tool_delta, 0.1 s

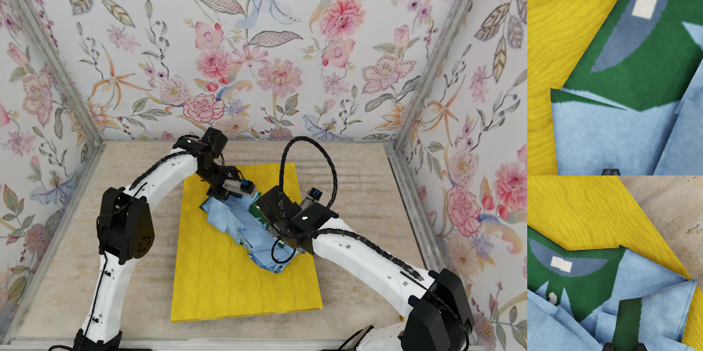R 72 713 413, 4 85 53, 85 25 -47, 12. L -74 780 570, 53 85 2, -39 26 -88, 0. Camera 877, 0 77 64, 100 0 0

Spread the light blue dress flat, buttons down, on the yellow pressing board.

R502517497506502508496 L486528488498495490500
